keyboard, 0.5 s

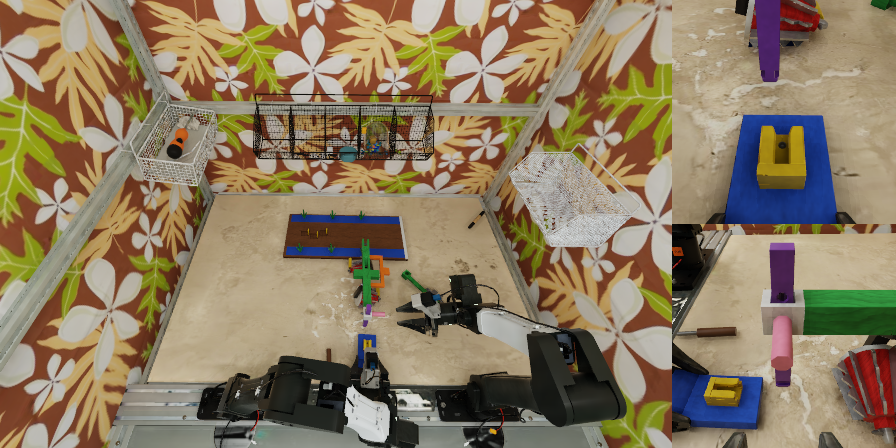R 185 775 304, -96 26 4, 4 0 100, 34. L 94 861 211, 5 40 91, 100 -1 -5, 51. Camera 874, 1 78 63, 100 -1 0

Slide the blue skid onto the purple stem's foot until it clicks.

L> w5 x41
